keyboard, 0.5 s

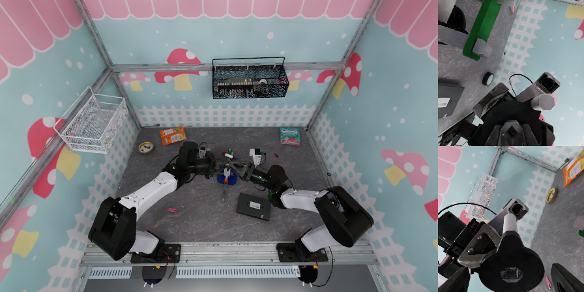R 59 656 421, -90 -7 43, 10 93 36, 78. L 28 653 428, 90 33 29, 23 -92 33, 20. Camera 876, 0 78 63, 100 0 0

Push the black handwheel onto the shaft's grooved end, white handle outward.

R> d25 f2 s11 L> a11 r14 w21 i1 q3 l2 x13
